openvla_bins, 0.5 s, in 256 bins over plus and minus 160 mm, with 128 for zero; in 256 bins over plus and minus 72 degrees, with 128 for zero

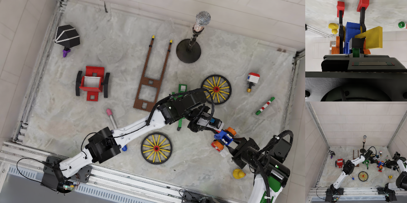R 306 165 976, -36 -25 90, 70 -71 8, 31. L 239 104 985, 78 50 36, 49 -86 14, 13. Camera 1139, 0 -13 -99

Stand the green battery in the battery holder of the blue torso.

126 128 128 128 128 128 54 130 127 123 128 130 128 79
